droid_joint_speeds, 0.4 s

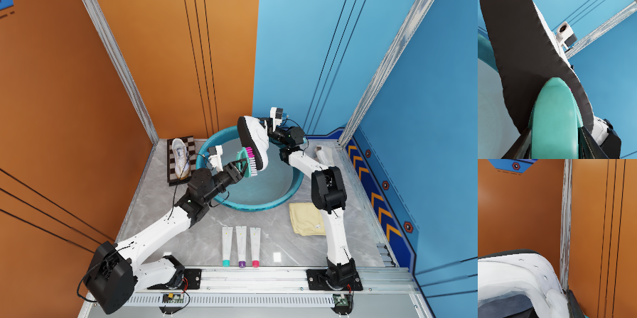R joints 18 135 109 62 -51 27, 531 5 342, 25 90 36, 96 -28 3, 20. L joints -36 66 47 26 10 -56, 317 42 332, 70 -72 5, -45 -38 81, 43. Camera -124 57 882, 64 1 -77, 1 -100 0

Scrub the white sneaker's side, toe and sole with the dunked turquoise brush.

[0.00, 0.00, 0.00, 0.01, 0.00, -0.02, 1.00, 0.39, 0.39, 0.42, -0.05, 0.49, -0.02, 1.00]
